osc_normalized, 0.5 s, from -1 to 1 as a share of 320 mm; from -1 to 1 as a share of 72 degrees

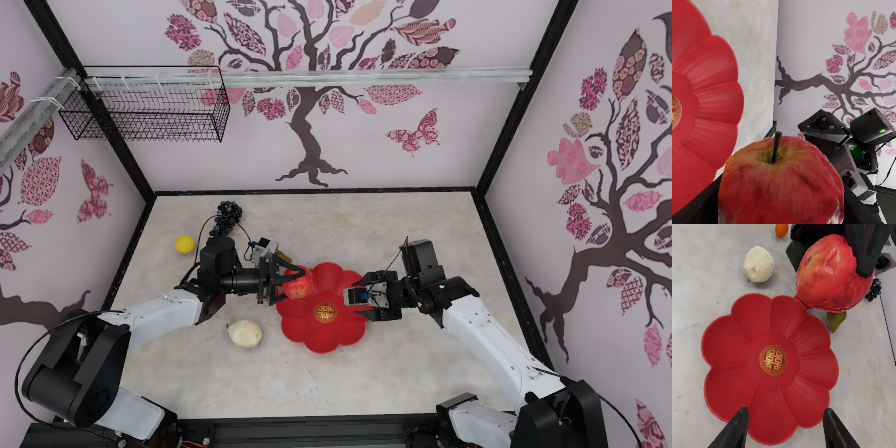R 248 -114 173, 26 74 -62, 90 5 44, 55. L 292 25 180, 12 -97 -23, 5 -22 97, 64. Camera -126 -54 888, 64 -1 -77, -2 -100 0

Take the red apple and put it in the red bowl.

[0.102, 0.144, 0.063, 0.223, 0.250, -0.060, -1.00, 0.002, 0.000, 0.002, -0.002, -0.002, 0.002, -0.16]
